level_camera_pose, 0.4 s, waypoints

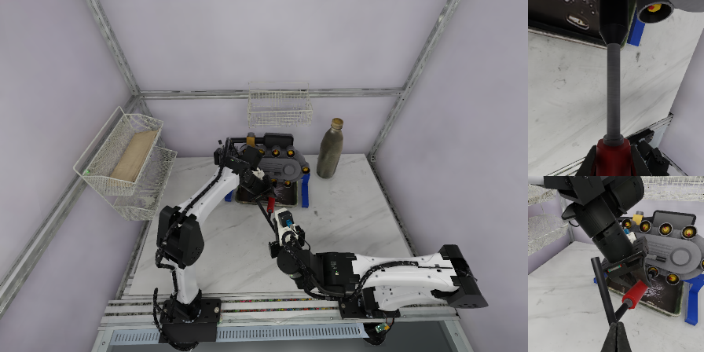R 34 582 303, -36 21 91, 93 -1 37, 0. L 29 683 459, 57 82 5, 80 -57 17, 24. Camera 881, 0 77 64, 100 0 0
R509645326464521591593499537000 L507671365557582505580443517024

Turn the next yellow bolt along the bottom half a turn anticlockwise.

R509645326465522591593499537000 L507671368557582506580443517000
